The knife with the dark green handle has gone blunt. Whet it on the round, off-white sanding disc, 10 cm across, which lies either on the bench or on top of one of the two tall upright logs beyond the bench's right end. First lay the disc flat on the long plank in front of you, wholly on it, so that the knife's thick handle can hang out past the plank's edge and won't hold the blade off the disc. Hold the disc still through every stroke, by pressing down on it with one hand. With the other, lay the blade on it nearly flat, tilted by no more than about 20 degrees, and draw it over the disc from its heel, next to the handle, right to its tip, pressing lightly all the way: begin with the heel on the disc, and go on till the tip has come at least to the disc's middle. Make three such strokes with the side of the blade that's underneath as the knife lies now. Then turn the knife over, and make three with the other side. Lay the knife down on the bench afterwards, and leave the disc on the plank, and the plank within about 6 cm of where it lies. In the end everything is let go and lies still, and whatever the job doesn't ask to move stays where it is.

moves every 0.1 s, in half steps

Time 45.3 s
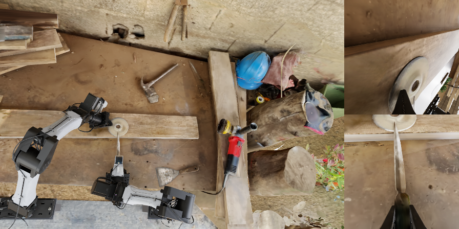C563 R512783296500569572600497503020 L499783348568573507573432504000

R506480498510502495490 L483556489489498513500
R488460521520498498490 L483556489489498513500
R482460554518496496490 L481556490489498513500
R482466578512494495490 L481556490489498513500
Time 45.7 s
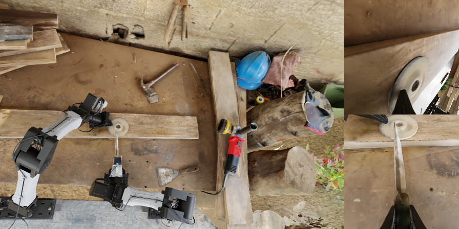C563 R510779298499566576600498503020 L499783348568573507573432504000

R488476591505492492490 L483556489489498513500
R490486595503492492490 L483556489489498513500
R483496590499490494490 L483556489489498513500
R479508582498490494490 L483556489489498513500
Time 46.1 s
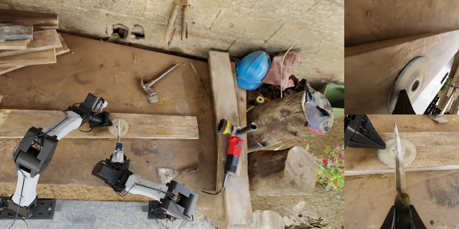C563 R510774313501563578600497501020 L499783348568573507573432504000

R479522584498492496490 L483556489489498513500
R481534584496494496490 L481556490489498513500
R484538578496494498490 L481556490489498513500
R489544557496496498490 L483556489489498513500
